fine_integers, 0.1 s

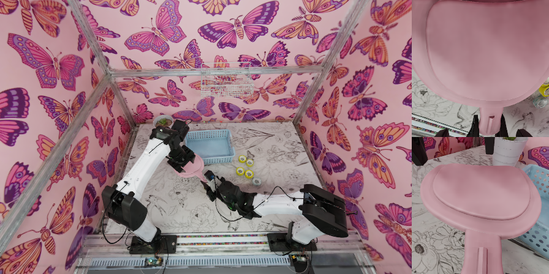R 237 70 148, 70 63 -33, 69 -71 11, 33. L 274 149 217, 7 -26 -96, 70 -67 23, 51. Camera -120 63 895, 64 0 -77, -1 -100 -1
23654,7042,14756,-21047,-9533,-15592,3344,27381,14919,21673,26515,11059,-486,5120

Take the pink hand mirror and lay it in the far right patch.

24409,2784,16260,-22704,-7457,-15976,2786,27427,18202,22321,26185,9339,-34,5214
